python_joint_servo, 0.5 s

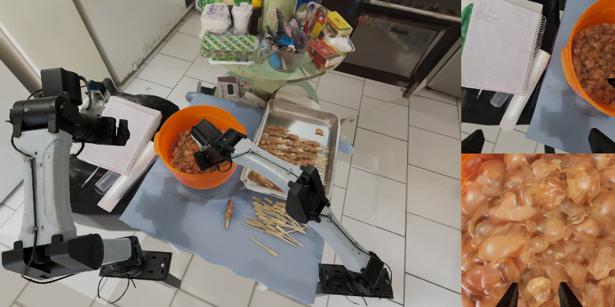R joints 55 149 142 -56 0 19, 348 162 68, 26 38 -89, 60 -78 -16, 38. L joints 14 76 97 -83 5 12, 276 390 307, 48 3 -88, 1 -100 -3, 95. Camera -105 41 853, 53 3 -85, 7 -100 1
right.servo_j([0.960, 2.597, 2.475, -0.969, 0.000, 0.337])
right.gripper.move(0.038)
left.servo_j([0.247, 1.333, 1.701, -1.444, 0.094, 0.214])
left.gripper.move(0.095)

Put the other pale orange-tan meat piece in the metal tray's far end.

right.servo_j([0.960, 2.595, 2.431, -0.912, 0.003, 0.336])
right.gripper.move(0.039)
